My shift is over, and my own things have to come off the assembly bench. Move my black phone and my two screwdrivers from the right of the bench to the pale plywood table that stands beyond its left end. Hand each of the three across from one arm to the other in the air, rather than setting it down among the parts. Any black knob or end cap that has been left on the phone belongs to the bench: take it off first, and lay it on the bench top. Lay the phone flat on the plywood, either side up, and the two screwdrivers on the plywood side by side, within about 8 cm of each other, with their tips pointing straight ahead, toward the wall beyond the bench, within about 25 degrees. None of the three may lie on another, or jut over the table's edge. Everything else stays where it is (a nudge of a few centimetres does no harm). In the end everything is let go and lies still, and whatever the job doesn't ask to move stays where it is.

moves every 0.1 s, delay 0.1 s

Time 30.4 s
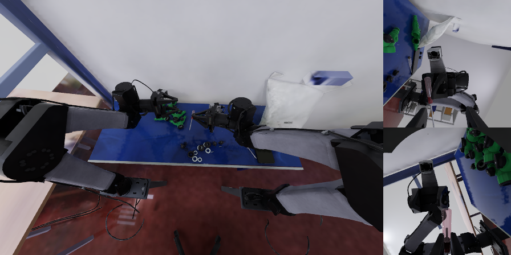C564 R503604315406516529505593465010 L487598325600505507503404528047

R495473509508501507491 L504501497500504499500
R496474509509501506491 L503500497501503499500
R496475508509501506491 L503499497501503499500
R496477507508500505491 L503499497501503499500
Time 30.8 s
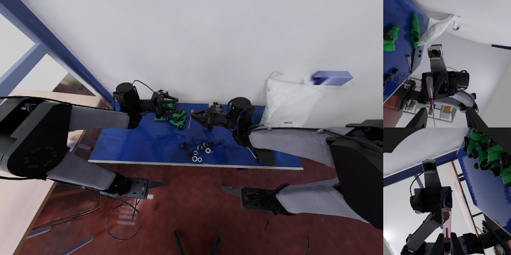C564 R502603316405514529503594465010 L488598325600505506503404529047

R497479506507500504491 L502500498
R498486504505500503491
R500493502503500501491
R500498500
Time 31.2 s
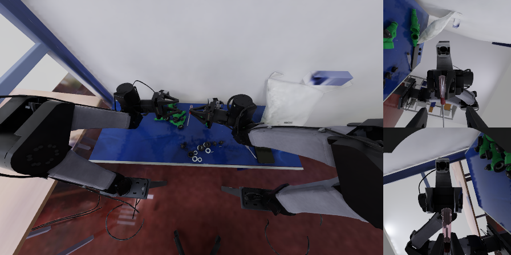C564 R501597318405508530499596471010 L488598324600504503503404528047

hold
hold
hold
hold
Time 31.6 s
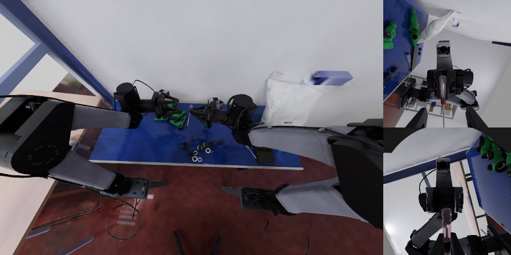C564 R501597318405508530499596472010 L488598324600504503503404528047

hold
L511503501501499500500
L519505502
L524506503502499500500
L517503506502497500500
L512501509503495500500
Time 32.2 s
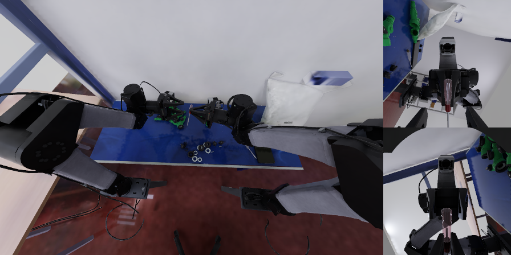C564 R501597318405508530499596472010 L494600322600504498504404528047

L510500510503494500500
L511500509502495500500
L511501508502495500500
L509501508502495500500
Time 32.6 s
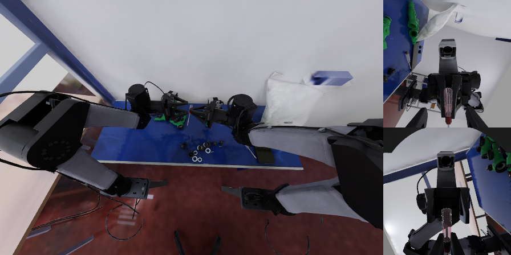C564 R501597318405508530499596472010 L498600322600504499504404527047

L508500508502495500500
L508500508502495500500
L507499508502495500500
L505500508502496500500
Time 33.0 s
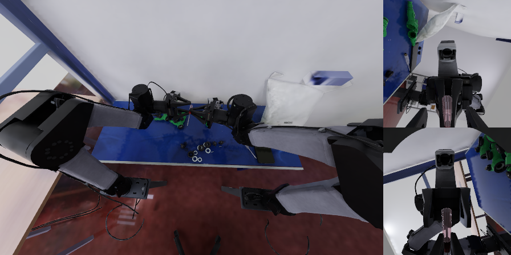C564 R501597318405509530500596472010 L501600323600504499504404527047

L502500507502496500500
L500501507501496500500
L500501506501496500500
L500501506501496500500
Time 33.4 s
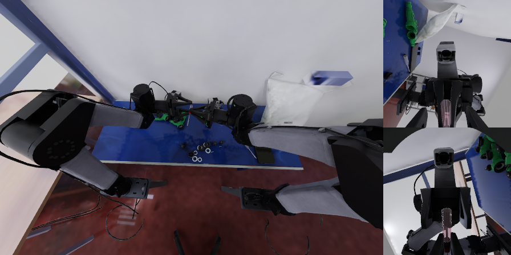C564 R501597318405509530500596471010 L502600323600504499504404527047

L500500506501496500500
L500500505501496500500
L500500503
hold
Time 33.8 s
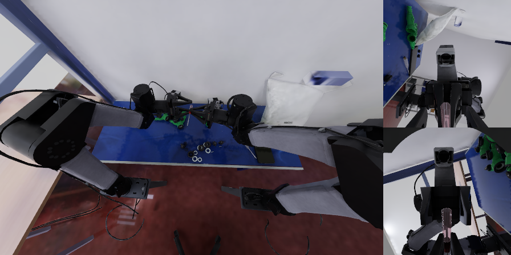C564 R501597318405509530500596471010 L502600324600504502503404527047

hold
hold
hold
hold
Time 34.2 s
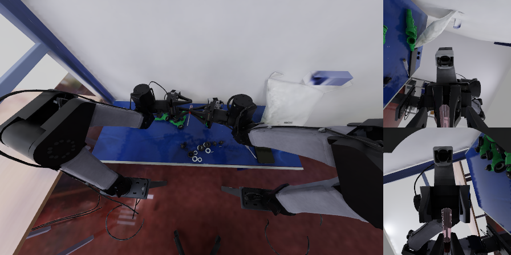C564 R501597318405509530500596472010 L502600325600504504503403526047

hold
hold
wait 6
L500499499500501500460
L499499500501501500460
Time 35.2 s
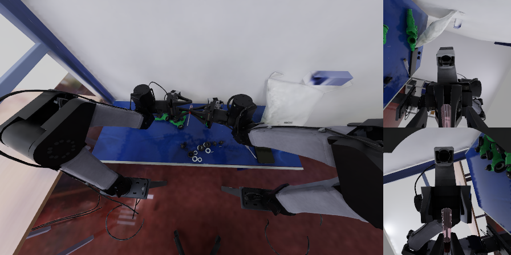C564 R501597318405509530500596472010 L502600325600504504503404526047

L499499500501501500474
L500499500501500500491
L500499500501500500491
L500499500501500500491
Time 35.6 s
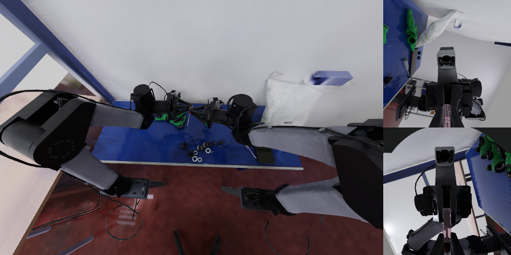C564 R501597318405509530500596472010 L502600325600504504503404526010

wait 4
R500500500499500501530
R500499500499500501530
R500500500499500501521
hold
hold
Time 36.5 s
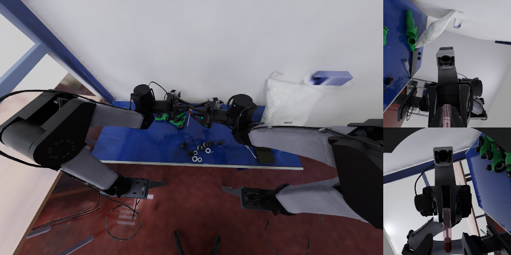C564 R501597318405509530500596471038 L502600325600504504503403524010

hold
R509500497501500498500 L485500499497497500491
R519501494502500496500 L470500498496494500491
R525502492502500494500 L460500497496492500491
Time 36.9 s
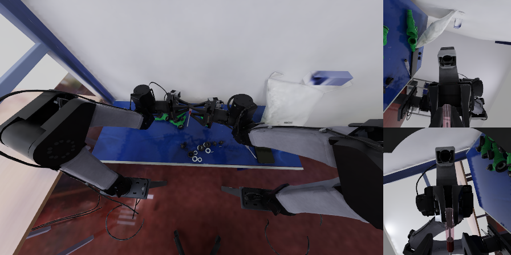C564 R501596318405508530499596472038 L501601324600504505503403525010

R529511489502499489500 L454497497495486501491
R528522487500497484500 L455497495494483502491
R520528487498496485500 L468499494494487501491
R519531486498495483496 L467504498493484502491
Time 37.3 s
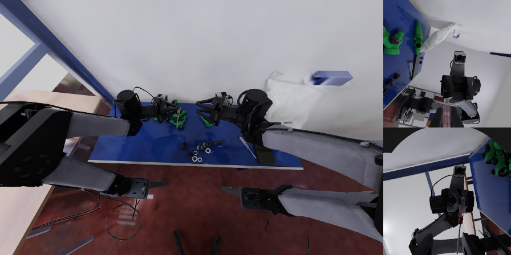C564 R508591317406510533504598480038 L488600322598506517501404529010

R519531486498495482500 L463510499490480503491
R516525488499495485500 L468511499490482503491
R517519489501495485500 L466508499491480503491
R517516490502493484500 L462511499489478503491
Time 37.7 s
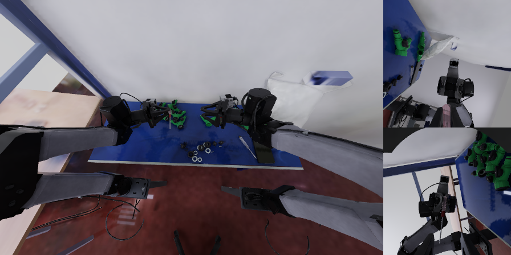C564 R513596315408523532517597481035 L478601320594509532497406534010

R515514491501494486500 L467514499490482503491
R516514489501494485500 L465514498489480503491
R518517487501493484500 L462516497488479503491
R516516489500494487500 L468516496489482503491
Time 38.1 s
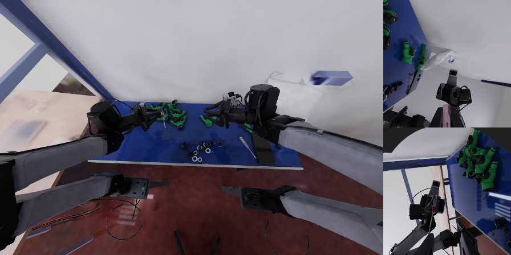C564 R517597314410533530530594486035 L469601318587513548493408538010

R518516489500494485500 L465516495489481503491
R520518488500494484500 L462519494487479503491
R517515490500495486500 L468520494488482503491
R520515490501495485500 L466519492488481503491
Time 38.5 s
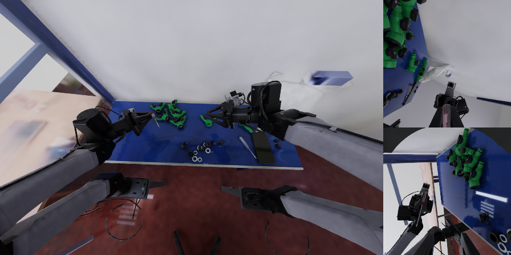C564 R520598312414543527542590490035 L458602316576518563487410542010

R521517488501494484500 L463522491486480503491
R519515490500495487500 L468521492487483502491
R520515489500495486500 L467521490487481502491
R521515488500494484500 L464525488485480502491
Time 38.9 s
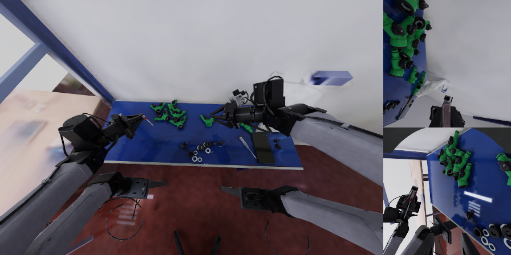C564 R524600311418552525552585495035 L449603314563524574482412544010

R524515487500493482500 L455524485484475502491
R526516487500493481500 L452524484484474502491
R527519485499493481500 L454526483483474502491
R527521483499492481500 L454524482483474502491
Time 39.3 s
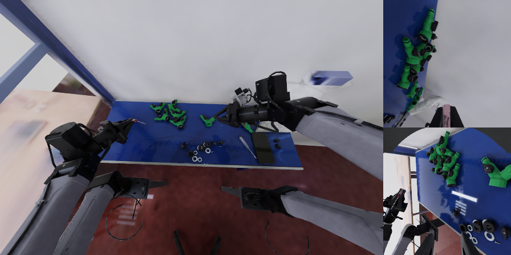C564 R529602310425562524564577502035 L436607311543533584473416546010

R528520483498492481500 L454520482484475502491
R528519483498491481500 L454515482485475502491
R528518484498491481500 L454510482487475503491
R528519483497491481500 L454507482487475503491
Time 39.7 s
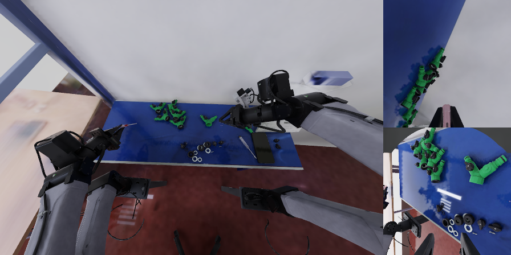C564 R535605308435572522575565509035 L422612306519545587461421548010

R528521482496491482500 L453507481487475504491
R528521482496492482500 L453506482488475504491
R522518484495493487500 L467504487491482503491
R522517484495493487500 L466505486490482502491
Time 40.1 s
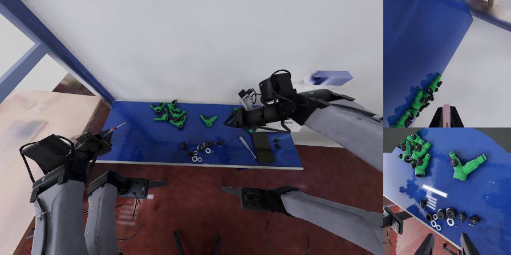C564 R541608307445581521583553516035 L408615301495554584452425545010

R523516484495493486500 L462504485490480502491
R520514485494494489500 L466501488492483502491
R521515484494494488500 L464502487491482502491
R524516484494493487500 L460502485490480503491
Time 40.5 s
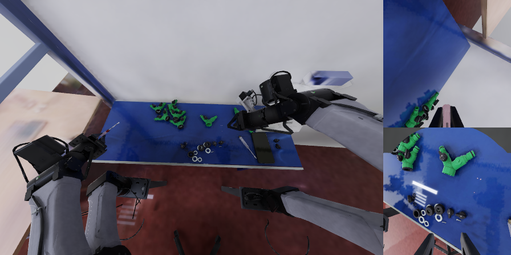C564 R546610305452586520587544521035 L399617298481561577446428543010

R520515484494494489500 L465500487492482503491
R522516483493494488500 L462499486492481503491
R523517482493494488500 L457497485493478504491
R521516482493494489500 L461495488494481504491
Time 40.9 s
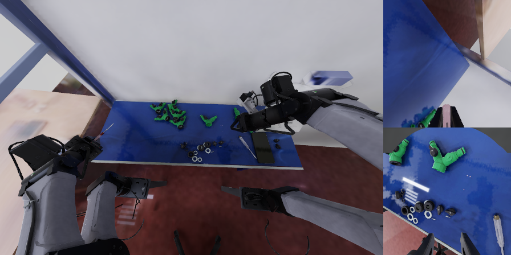C564 R549611305458589519590537525035 L392620294471567569441431542010

R523518481492494489500 L457494488494479505491
R524519479492493488500 L453493487494478506491
R522519479491494489500 L457492489496480505491
R523521477490494489500 L454492487495479506491
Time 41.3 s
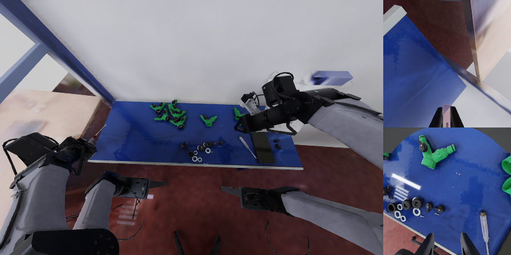C564 R554613305466592520591528529035 L383622290460573556435435538010

R525524474490494488500 L451492485494477506491
R523523474489495490500 L456489487495480507491
R524526472489494489500 L452489486495478508491
R525526472489493488500 L451493484493477507491
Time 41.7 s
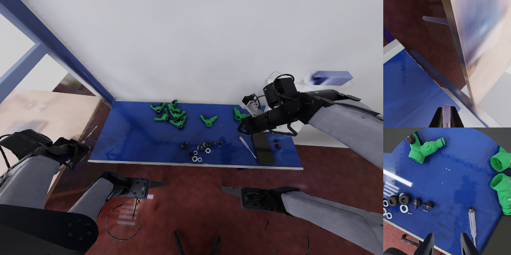C564 R559615304473594519592519533035 L371624287450577540429437532010

R522525473489494490500 L455492486494479506491
R523525473489494490500 L453492484494478507491
R525526474490494489500 L450492482493477508491
R522525474490494490500 L456493483494479507491
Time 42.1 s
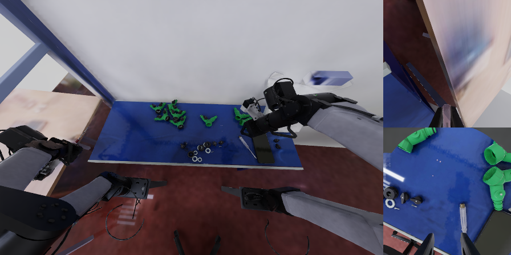C564 R564619302480597517592512537035 L361625284443578525426438526010

R522525476491494490500 L454494483493478506491
R521524479492494491500 L452494482493477506491
R519522480492495492500 L457495483494480506491
R515520480492496493500 L460498484496484505491
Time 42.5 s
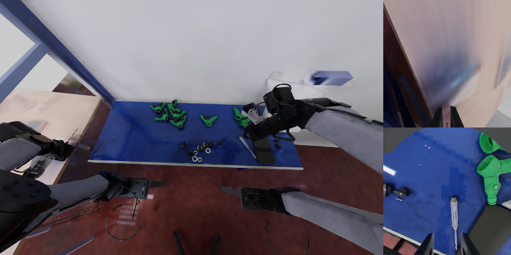C564 R568623300487598515591506540035 L349626281438578510424438518010

R512518481492496495500 L465499484498488504491
R511518481491496495500 L465500487499491504491
R510517480491497496500 L468500489499493504491
R509517480491497496500 L473499492499495503491
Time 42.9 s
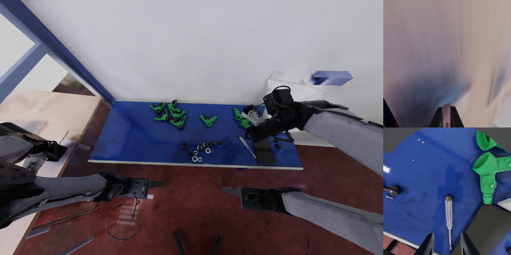C564 R570625300490598516590502543035 L340627278436577502424437512010

R508518479490498497500 L477498494498496503491
R509518479490498497500 L480499495498497503491
R509518479490498497500 L482502495498497502491
R509520479490498496500 L483503494498497501491
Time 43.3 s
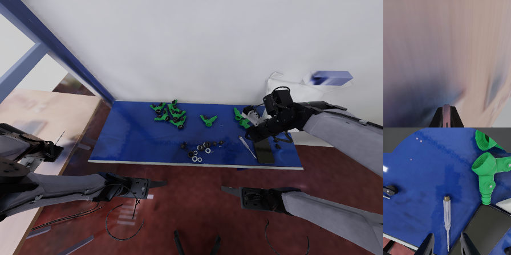C564 R571625301491598516590501544035 L336627277435576501424436511010

R509520479490498496500 L482503494499497502491
R510520479489497496500 L482502495499498502491
R509519479489497496500 L484502496
R508519479489498497500 L487501497
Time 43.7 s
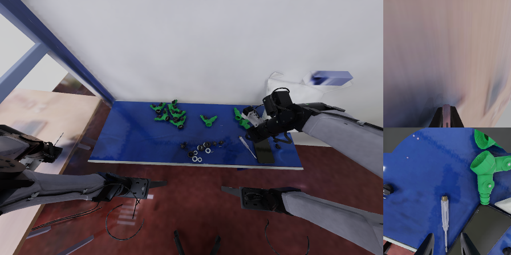C564 R572626301493598516589499545035 L333629276435576500424436511010

R507519478489499497500 L489500497
R507519478489499498500 L490499497
R507518477488499498500 L491500497
R506517478488499498500 L491500497
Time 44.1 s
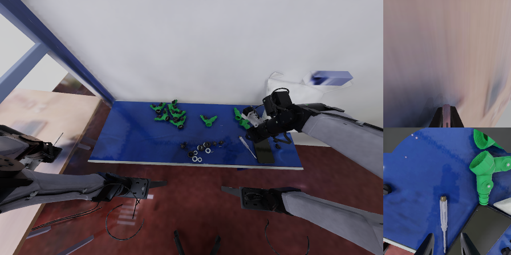C564 R572627300494598516589498545035 L332629276435576500425435511010

R505514480490499498500 L493500498
R504509484492499499500 L496500498
R503504488495499499500 L498500499
R501502493497500500500
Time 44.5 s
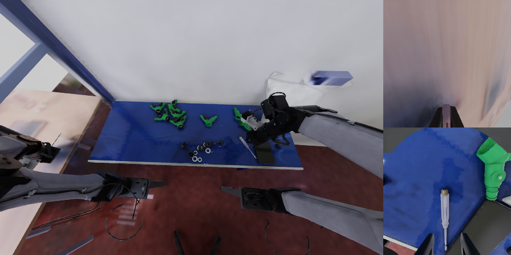C564 R573631297495599510589500546035 L331629276434575499425435510010

R500501496
R500501498
hold
hold
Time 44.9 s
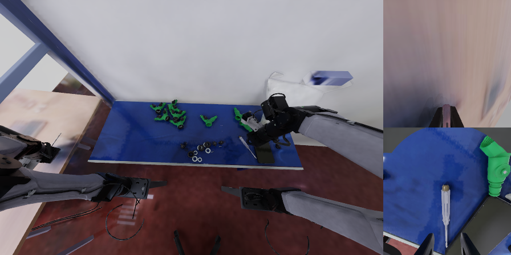C564 R574631296495600508589501546035 L330629276434575499425435510010

hold
R498510500 L500502499
R497519501 L500505499
R497520503 L500505499
R496517510503501500500 L501507499
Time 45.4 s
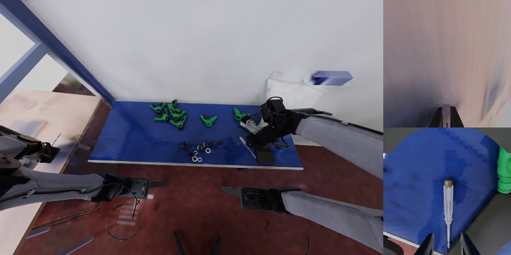C564 R574635292495600503589503546035 L330629276434575499425435510010

R495512514506501500500 L502508499
R496512514506502500500 L503509498
R497508512505502500500 L504509498
R497506512505502500500 L505509497
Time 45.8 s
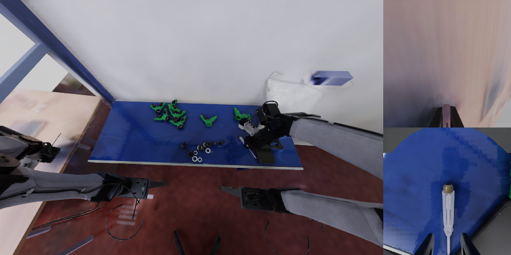C564 R574640293495600503589503546035 L329630277433575500426434510010

R496505512505502500500 L506510497
R496507511504502500500 L507511496
R497507510504502500500 L507511496
R496506510504501500500 L508511496
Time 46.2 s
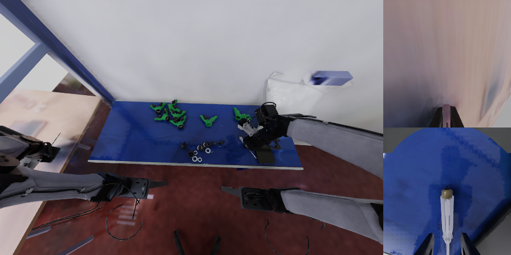C564 R574642293495600503589503546035 L328630277433574500426433510010

R496506510504501500500 L508511496498499497491
R496504510504501500500 L509510495498499497491
R496502509504501500500 L509510495498499497491
R496500508504501500500 L508509496
